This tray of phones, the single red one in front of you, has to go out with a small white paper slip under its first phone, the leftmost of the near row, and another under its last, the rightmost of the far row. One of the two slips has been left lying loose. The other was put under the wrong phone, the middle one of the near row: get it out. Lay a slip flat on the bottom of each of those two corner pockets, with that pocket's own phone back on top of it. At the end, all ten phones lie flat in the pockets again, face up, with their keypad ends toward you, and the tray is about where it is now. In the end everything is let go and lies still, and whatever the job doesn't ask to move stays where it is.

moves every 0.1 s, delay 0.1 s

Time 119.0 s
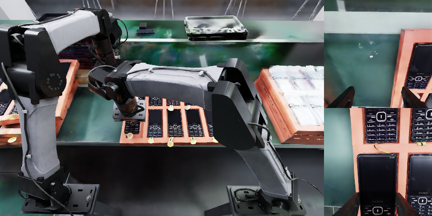C553 R476623328497595530600503501055 L452615368500600502600501497070

R501497501
R500497501
R500497501
R500497501
R500497501
R500497501
R500497501
R499498500
R499498500
hold
R501504500500500499490
R502509499499500498490
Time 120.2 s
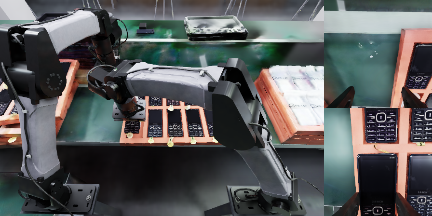C553 R476622328497595530600503501055 L452615368499600502600501497070

R503512499499500497490
R503514499499500496490
R503517498498500496490
R504519499498500495490
R504520499498500495490
R504521499498500495490
R503520499498500496490
R503517499498500496490
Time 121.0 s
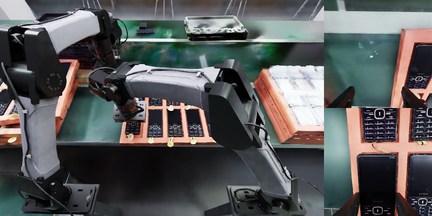C553 R477624328499596529600501501055 L452615368499600502600501497070

R503516499499500496490
R503515499499500497490
R503514499499500497490
R503514500499500497490
